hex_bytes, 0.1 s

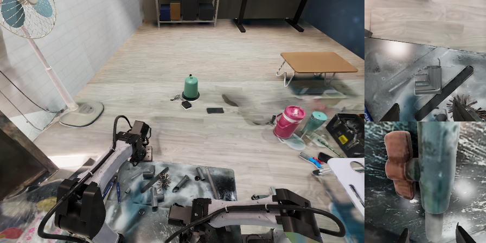R 57 800 145, 1 100 0, -77 1 64, 45. L -182 720 429, 2 96 29, 100 -3 3, 52. Camera 848, 0 73 68, 100 0 0

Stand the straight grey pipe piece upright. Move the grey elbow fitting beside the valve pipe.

7FE80F7CF7F880A8227EF7EC82184F8117E680570A
